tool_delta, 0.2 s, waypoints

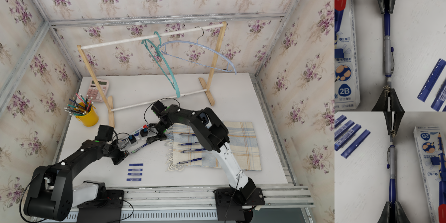R -117 909 399, -62 68 -40, -55 -1 84, 8. L -222 896 331, 39 89 22, 53 -2 -85, 5. Camera 923, -2 84 54, 100 2 0

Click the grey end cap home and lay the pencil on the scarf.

R494495501501496503492 L504497501502501499495
